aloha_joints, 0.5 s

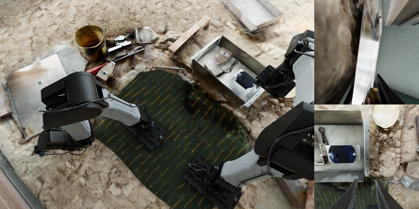R joints 11 101 87 -66 4 19, 361 -110 127, 19 -3 -98, -14 -99 0, 40. L joints 148 111 29 50 52 -65, -237 470 16, -4 94 -34, -4 33 94, 48. Camera -118 0 688, 29 25 -92, 65 -76 0
[2.592, 1.945, 0.502, 0.872, 0.899, -1.138, 0.51, 0.192, 1.757, 1.526, -1.157, 0.068, 0.325, 0.43]

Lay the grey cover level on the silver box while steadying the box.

[2.586, 1.906, 0.442, 1.164, 0.941, -1.282, 0.29, 0.192, 1.757, 1.526, -1.157, 0.068, 0.325, 0.43]
